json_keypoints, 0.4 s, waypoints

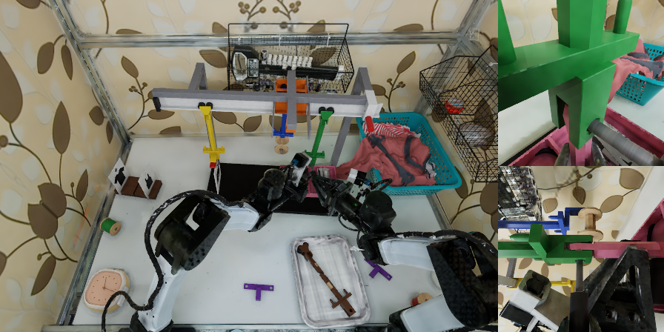R 372 -129 202, 78 63 0, 0 0 -100, 13. L 435 -120 157, 66 -73 -16, -74 -67 1, 14. Camera -115 49 881, 62 2 -78, 0 -100 -2
{"right": {"points": [278.9, -204.6, 202.0, 372.0, -129.0, 218.9, 372.0, -129.0, 185.7]}, "left": {"points": [355.8, -32.1, 175.7, 422.4, -131.6, 156.8, 447.6, -109.0, 156.6]}}

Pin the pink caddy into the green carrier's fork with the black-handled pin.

{"right": {"points": [280.9, -206.3, 202.1, 374.6, -131.4, 212.5, 374.6, -131.4, 192.5]}, "left": {"points": [356.0, -31.8, 175.3, 425.7, -128.1, 155.8, 440.9, -115.0, 155.7]}}
